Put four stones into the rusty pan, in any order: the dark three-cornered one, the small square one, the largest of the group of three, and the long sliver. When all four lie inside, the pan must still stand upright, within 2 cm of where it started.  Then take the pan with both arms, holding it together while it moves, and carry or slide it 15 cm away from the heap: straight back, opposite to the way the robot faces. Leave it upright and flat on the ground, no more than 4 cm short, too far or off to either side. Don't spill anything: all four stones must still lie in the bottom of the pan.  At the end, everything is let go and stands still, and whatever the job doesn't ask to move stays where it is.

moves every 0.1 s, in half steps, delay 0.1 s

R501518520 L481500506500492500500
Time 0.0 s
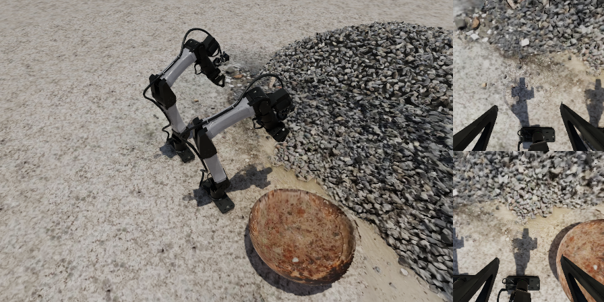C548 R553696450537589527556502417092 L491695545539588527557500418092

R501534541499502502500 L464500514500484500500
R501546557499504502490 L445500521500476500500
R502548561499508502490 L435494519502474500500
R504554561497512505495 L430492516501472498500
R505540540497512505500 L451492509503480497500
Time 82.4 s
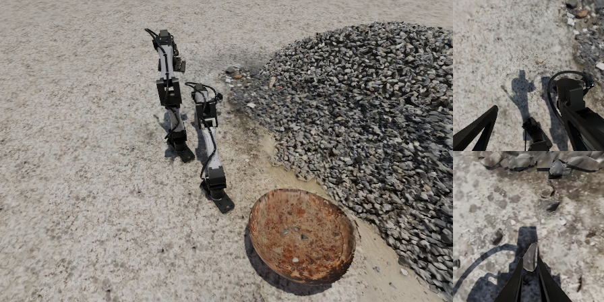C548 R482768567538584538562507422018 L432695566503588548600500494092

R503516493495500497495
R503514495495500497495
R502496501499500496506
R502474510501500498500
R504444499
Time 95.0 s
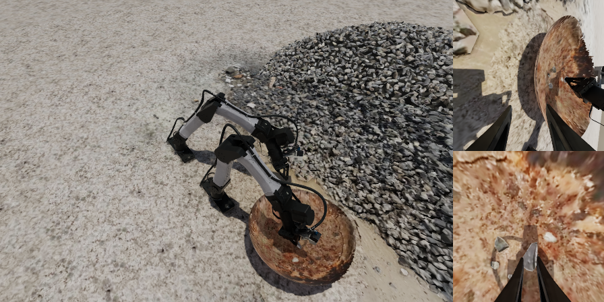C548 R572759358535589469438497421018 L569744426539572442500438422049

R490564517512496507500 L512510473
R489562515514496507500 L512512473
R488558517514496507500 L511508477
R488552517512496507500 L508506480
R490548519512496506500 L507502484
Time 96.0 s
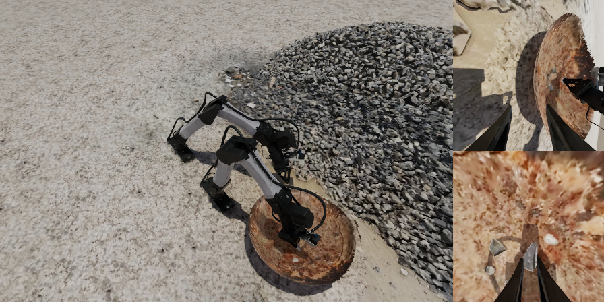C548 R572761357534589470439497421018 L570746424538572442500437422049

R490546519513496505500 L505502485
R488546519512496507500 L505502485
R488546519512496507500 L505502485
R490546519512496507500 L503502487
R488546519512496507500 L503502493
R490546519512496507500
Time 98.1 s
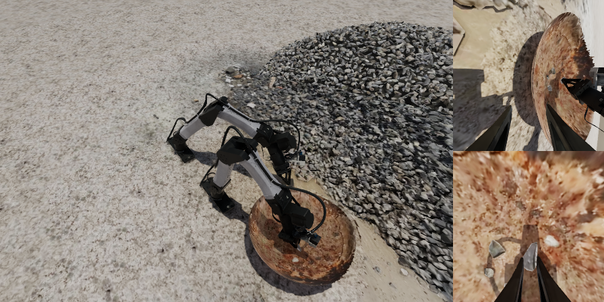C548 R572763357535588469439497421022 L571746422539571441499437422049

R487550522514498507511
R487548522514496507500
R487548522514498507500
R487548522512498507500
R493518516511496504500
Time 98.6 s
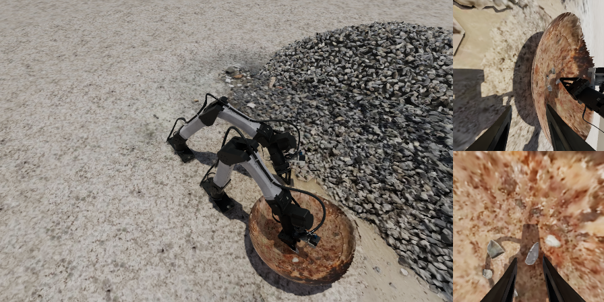C548 R572763357535589470439497421037 L571746422539571441499437422049

R499490513509498502500
R499448513513500493500
R507402504512504479500
R501370494513508466500
R489366490518512461500
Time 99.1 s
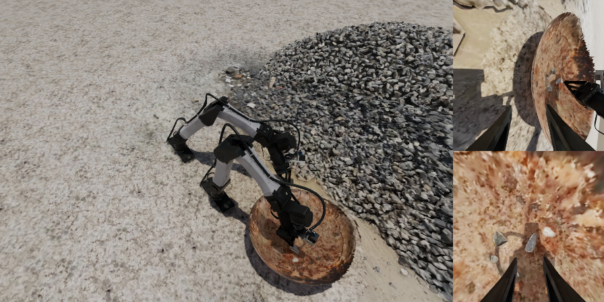C548 R569752358536589472437501422037 L571746422539571441499437422049

R463390482524512462500
R447408475525512459500
R443440474524508464505
R447460477521502466505
R452474480519496469500
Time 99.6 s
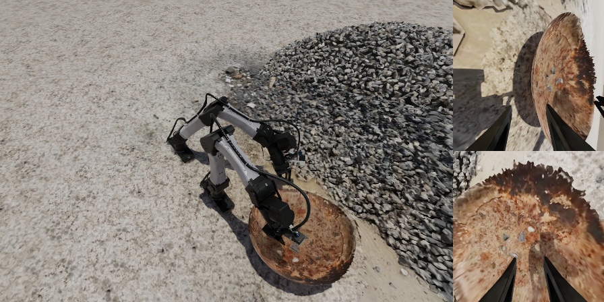C548 R556734350549583474429521433040 L571746422539571441499437422049

R476486493515492478500
R475490491513490478500
R465492483511492477500
R450492471511496475500
R471494482510492479500
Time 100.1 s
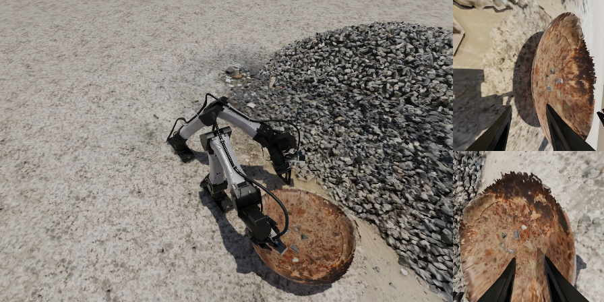C548 R541731344557578476428534439041 L571746422539571441499437422049

R478498485510490479500
R477502481510492479500
R470508476512494479500
R477508479512494481500
R486506483510492481500
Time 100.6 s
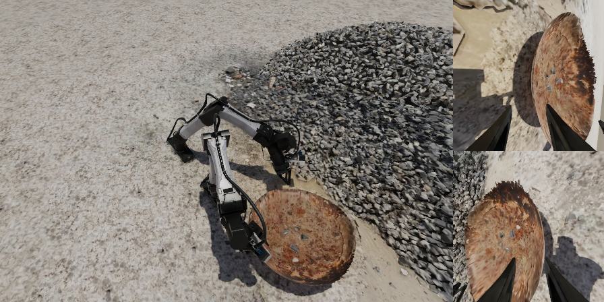C548 R533730340562575477430541441041 L571746422539571441499437422049

R498506490507492484500
R506512490507492484505
R512518491507492486505
R513522487509494486500
R513522485507496486500
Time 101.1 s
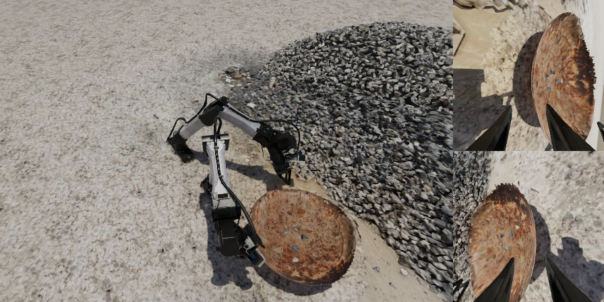C548 R530731337566573480432545442045 L571746422539571441499437422049

R512520483507496486500
R511522485507496486500
R511522487507496488500
R510516491507496488500
R511512495506496488500
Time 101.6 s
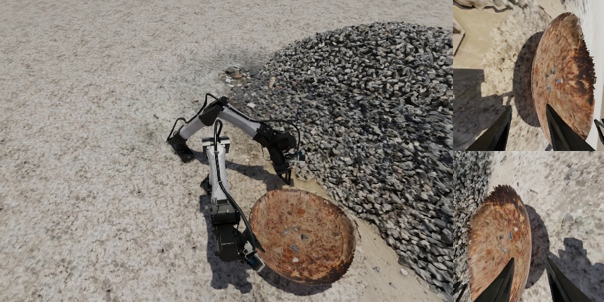C548 R530733335567572480433547442045 L571746422539571441499437422049

R511510495506496490500
R511512495506496490500
R512512497506496490500
R512512497506496490500
R512512497506496490500
R512512497506496490500
R512512497506496490500
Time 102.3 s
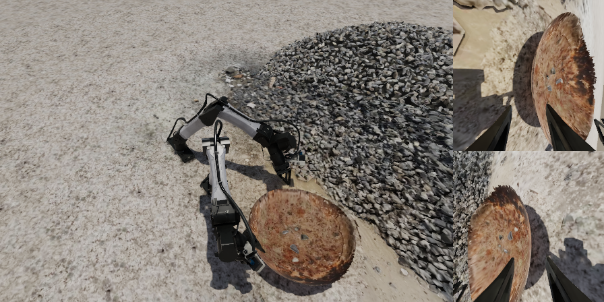C548 R531733335568571480434547442045 L571746422539571441499437422049

R508510498506496492500
R504504499505498495500
hold
R501496498
hold
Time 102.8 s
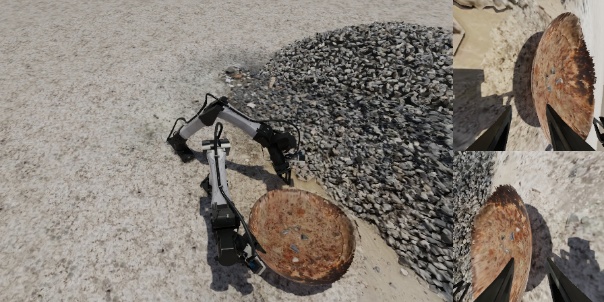C548 R532735335570569483436551443045 L571746422539571441499437422049

hold
R509506494 L504506491
R518512488 L508512482
R529524483 L514522470
R535530484 L514530462
R529524493 L505524468
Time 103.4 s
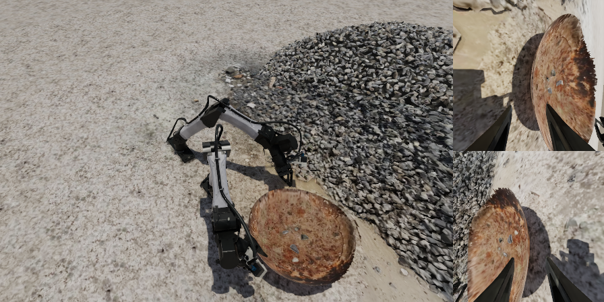C548 R534737331571568481437550441045 L573749419539571441498437423049

R524526498506502501500 L504522472
R522526497 L509516475
R521530501507502503500 L510514479
R518536508509504504500 L506518480
R516534509509504504500 L504516481
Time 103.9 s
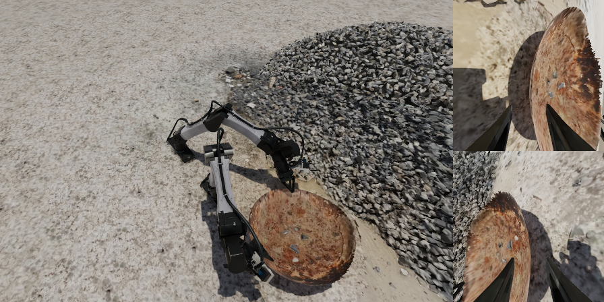C548 R539739328572566480438550440045 L575753415539571441498437422049

R515536511509504504500 L504514481
R511542514512502506500 L502514481
R512544516512502506500 L502514481
R512544516512502506500 L502514481
R510540516510502506500 L502512483
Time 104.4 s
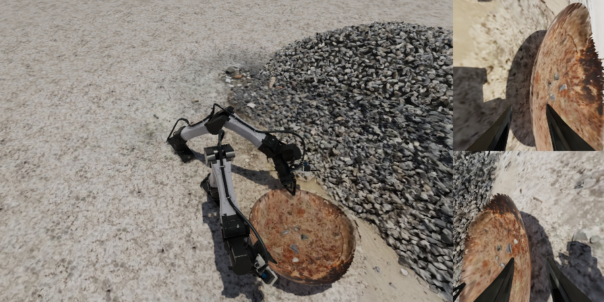C548 R542741327572566480438550440045 L577755413539571441498437422049

R506536517512504506460 L499508486500498500460
R502532518510504506460 L498506490500500500460
R500530516510504506478 L496504491500500502474
R495532513510504506500 L494510499503498503493
R495532513510504508500 L497510503
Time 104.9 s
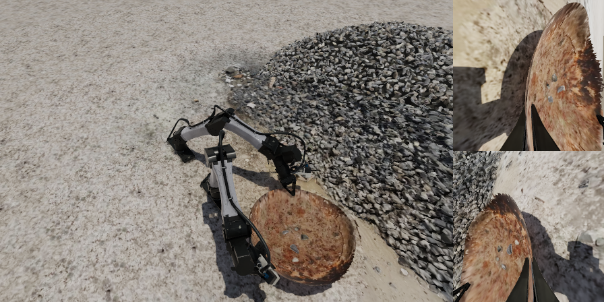C548 R543741328573566481439551439003 L577755411539570440500435424005

R495532513510504508500 L497512503506504499500
R495532513510506508499 L497510503506504499500
R495532513510506508499 L497510503505504497496
R495532513512506507499 L497512503505504497497
R495532513512506507499 L497512503507506496497
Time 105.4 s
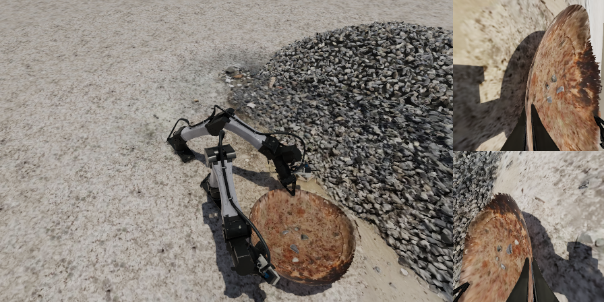C548 R543741328573566481439550439003 L577755411539570440502435424004

R495532513510506508499 L497512503507506496497
R495532513510506508499 L497510503507506496497
R495532513512506507499 L497510503507506496497
R495532513512506507499 L497510503507506496497
R495532513510506508499 L497512503507506496497
R495532513510506508499 L496510501507506496497
R495532513512506507499 L496510501505506497497
R495532513512506507499 L496510501505506497497
R495532513512506507499 L494510501505506497497
R495532513510506508499 L494510501505506497497
R495524513510506506499 L494504501505506495497
R495516513509506502499 L494496501504506493497
R497498513509506502499 L494482501504506491497
R497482513508506500499 L494468501504506489497
R494464508508504498499 L491452498504506489497
R492444502505504497499 L487436495503506487497
R486436493503504495499 L476426487501506485497
R481430480500506490499 L466418477501508485497
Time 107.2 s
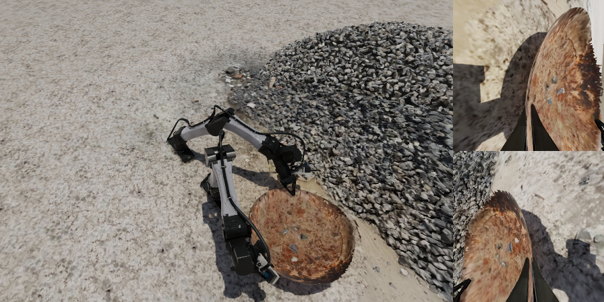C548 R541740329570569484437549440003 L577755412540571442504435424004

R474432467499506486499 L453418464500508484497
R470434458496504484499 L446418453500510482497
R466436450494504483499 L441420448500508482497
R463436447494504481499 L438422445499508480497
R463436445492502481499 L434422444497508480497
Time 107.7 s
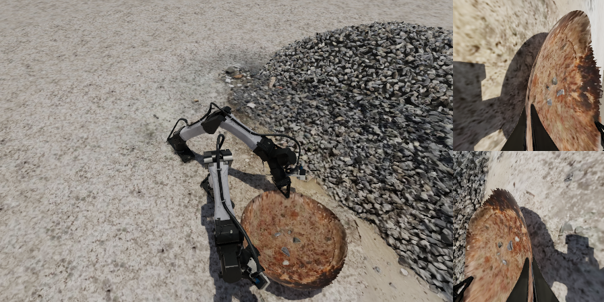C548 R531740324568572485435549442003 L568754406538572442505436423004

R460434444491502479499 L432422444497508480497
R461434445491502479499 L432422444497508480497
R463434445491502479499 L432420444497508480497
R465434448489502480499 L434422447497508480498
R470434450489502480499 L437422449497508480498
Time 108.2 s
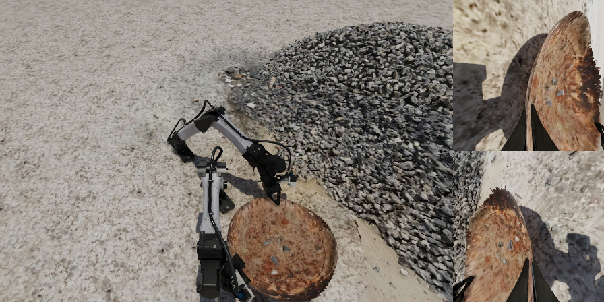C548 R519740316567572486435550443003 L557754398538573443505437423004

R477438454489502478499 L442428454497508480498
R480444457489500478499 L445434457497508480498
R489454463489500480499 L453444464498508482498
R495464468490502482499 L458454471498508484498
R503462477490502484499 L468454477498508484498
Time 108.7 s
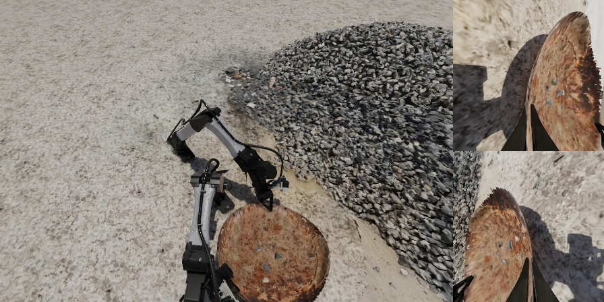C548 R511741309569571486436550443003 L549754391540572443504437423004

R506468482492502485499 L471464482497510488498
R509474484493504487499 L473472482498510490498
R507480484493504487499 L473476482500510490498
R507486486495504489499 L474482484500510492498
R507492488498504490499 L474488484500510492498
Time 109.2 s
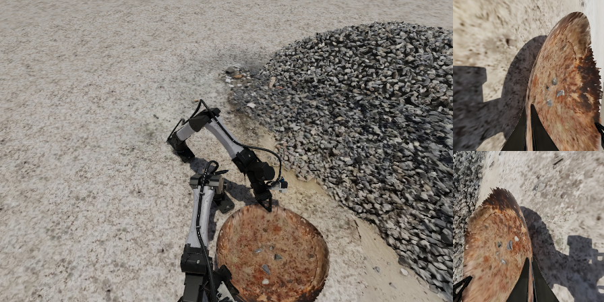C548 R511741308569571485436550441003 L548754390541571443504436423004

R508498490498504490499 L476492485501512494498
R508498490498504490499 L474494487503512493498
R508502492501504494499 L474496487503512495498
R508506492501504496499 L477500489503512497498
R508506492501504496499 L477500489503512497498
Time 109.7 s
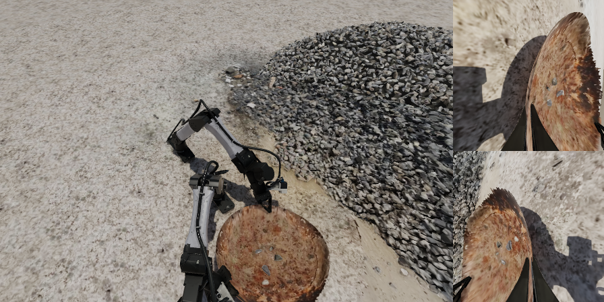C548 R510741308570570484437550441002 L548754390541571443503436423004

R508504492501506496499 L477500489503510497498
R508504492501506496499 L477500489503510497498
R506506492501506496499 L477498489503512497498
R506504492501506496499 L477498489503512497498
R506506492501506496499 L477498489503510497498
R506504492501506496499 L477500489503510497498
R506504492501506496499 L477500489503510497498
R507504494501506496499 L477500489503512497498
R507504494501504496499 L477500489503512497498
R507504494501504496540 L477498489503512497540
R506504492501504496540 L477500489503512497540
R507506503505504497528 L479500490502508500527
R508508506507502496506 L483500496
R508508506508502498500 L485500497
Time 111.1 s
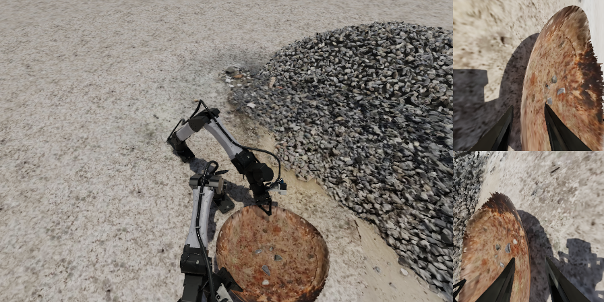C548 R511741306570569482436549441046 L547754389541571442499437422046

R508508506506502499500 L485500497
R506508507506502499500 L485500497
R505510505506502499500 L485500497
R496498509506502499500 L479488505
R486488511506502499500 L475476514
R473464515 L468454528
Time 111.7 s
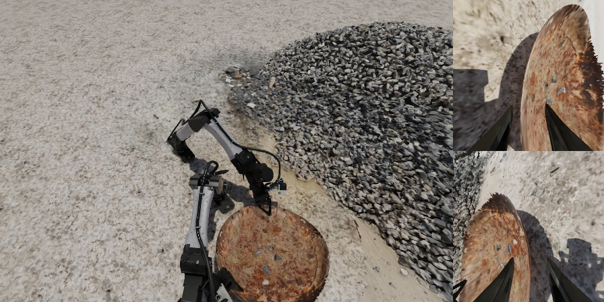C548 R510741306570569482436550442046 L546755390539572443499438421046

R458442512 L465420537
R460424505 L472388531495502495500
R470418503494498499500 L482378527493502496500
R486432501496496499500 L488396519495500495500
R494450499 L496408509493500496500
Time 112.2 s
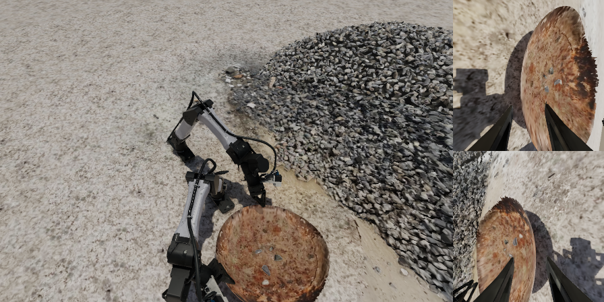C548 R503724308570569481435550443046 L539743395537574444500440420046

R498482500 L505426503492500494500
L507438503492500492500
R499508502 L507448503492500494500
R499508502 L505452503492500494500
R499506502 L505450503492500494500
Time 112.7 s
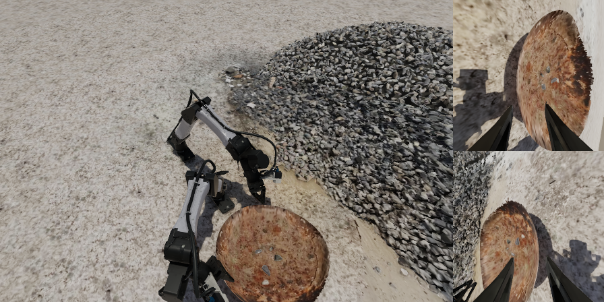C548 R503721308570569482436550442046 L539740395537574444500440420046

R501506504 L507450503492498494500
R501506504 L507450503492498494500
R501506504 L507450503492498494500
R501506504 L507450503492498494500
R501506504 L507452503492498494500
R501506504 L507456503492498494500
R501506504 L505470503495498497500
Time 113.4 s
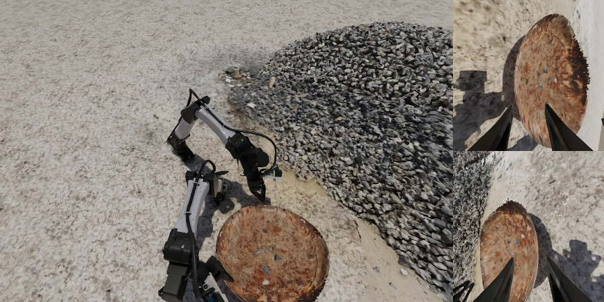C548 R502721308570569482436550442046 L539736395538572443498439421046

R501506504 L503486505
R500506502 L503490505
R500504502 L503492505
L503492505
L503492505
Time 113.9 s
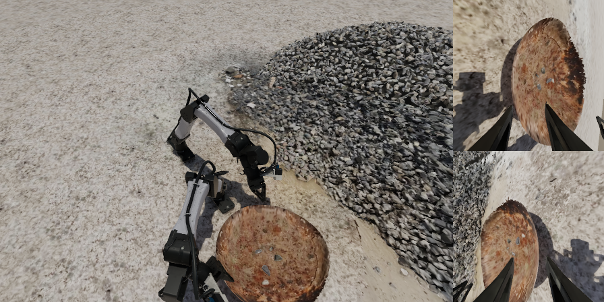C548 R503722308571569483436551442046 L539735395539572442498438421046

L503492505
L503492505
L503492505
L503492503
L503496503
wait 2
